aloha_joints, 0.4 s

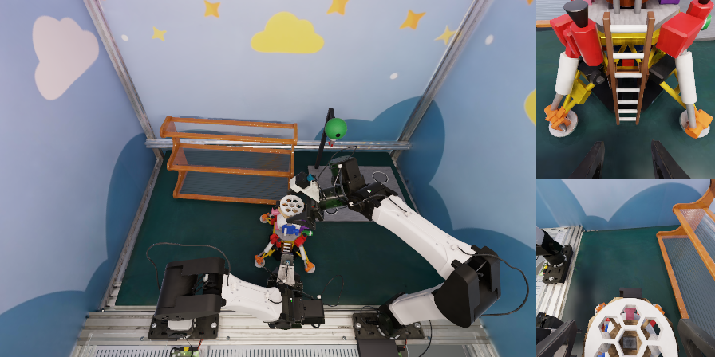R joints 30 82 72 -31 -46 -33, 266 -7 271, 8 88 -47, 100 -9 0, 92. L joints -89 102 53 -32 -55 -79, 143 3 74, 83 -8 -55, -9 -100 1, 44. Camera -138 74 882, 64 -2 -77, 0 -100 2
[-1.555, 1.777, 0.921, -0.552, -0.965, -1.386, 0.47, 0.522, 1.425, 1.252, -0.539, -0.809, -0.583, 0.99]

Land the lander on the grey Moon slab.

[-1.555, 1.777, 0.921, -0.552, -0.965, -1.386, 0.48, 0.520, 1.428, 1.231, -0.533, -0.782, -0.585, 1.00]
